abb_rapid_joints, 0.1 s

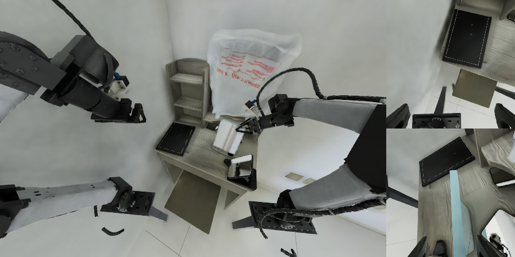R joints -1 91 64 -49 -55 -43, 318 -181 173, 17 82 -55, 80 -44 -40, 54. L joints -26 63 92 -91 -11 -23, 193 255 322, 49 -2 -87, -1 -100 2, 93. Camera -75 4 564, 69 8 -72, 8 -100 -3
T_ROB_R: MoveAbsJ [-1.3,90.7,64.5,-48.5,-55.1,-43.0], vmax, fine, tool0;
T_ROB_R: g_MoveTo 53.9;
T_ROB_L: MoveAbsJ [-26.1,63.3,91.6,-91.0,-11.3,-22.9], vmax, fine, tool0;
T_ROB_L: g_MoveTo 93.2;

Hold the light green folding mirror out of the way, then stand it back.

T_ROB_R: MoveAbsJ [1.7,90.4,62.0,-39.3,-53.4,-36.5], vmax, fine, tool0;
T_ROB_R: g_MoveTo 53.0;
